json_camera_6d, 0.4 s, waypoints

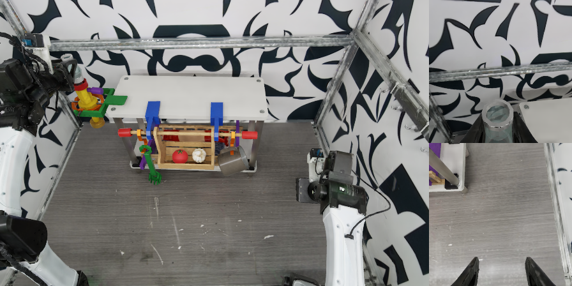R 275 135 757, 3 10 100, 100 5 -3, 53. L -409 -224 711, 15 -72 68, 99 11 -10, 30. Camera 889, -1 -63 -77
{"right": {"position": [0.275, 0.135, 0.757], "rotation": [0.052, -0.994, 0.094, 0.998, 0.049, -0.031], "gripper": 0.053}, "left": {"position": [-0.409, -0.224, 0.711], "rotation": [0.004, -0.690, -0.724, 0.989, 0.109, -0.098], "gripper": 0.030}}

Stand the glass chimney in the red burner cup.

{"right": {"position": [0.275, 0.135, 0.757], "rotation": [0.053, -0.994, 0.095, 0.998, 0.050, -0.032], "gripper": 0.054}, "left": {"position": [-0.415, -0.224, 0.711], "rotation": [0.013, -0.696, -0.718, 0.989, 0.117, -0.095], "gripper": 0.023}}
